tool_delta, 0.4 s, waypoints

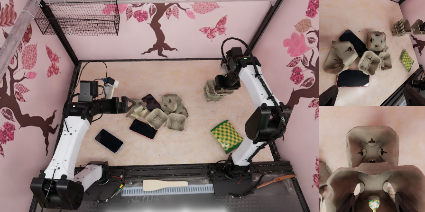R 324 738 521, -1 97 23, 100 0 4, 55. L -148 678 389, 62 64 45, 78 -56 -28, 92. Camera 917, 0 87 49, 100 0 0

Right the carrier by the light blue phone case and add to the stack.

R507500504500500500511 L501500500500500500501
